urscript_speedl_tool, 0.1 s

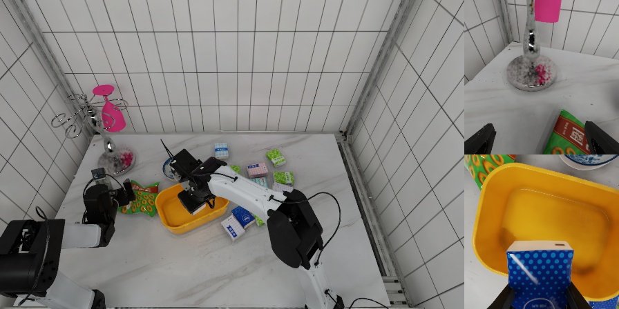R -130 754 442, -27 94 23, 74 5 67, 45. L -415 777 523, -22 36 91, 96 -5 26, 93. Camera 878, -1 76 65, 100 1 0

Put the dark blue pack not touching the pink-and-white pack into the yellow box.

speedl(in_tool([0.102, -0.057, 0.062, -0.14, 0.06, 0.56]), a=5) # right
rq_move(146) # right
speedl(in_tool([0.000, 0.000, 0.000, 0.00, 0.00, 0.00]), a=5) # left
rq_move(0) # left
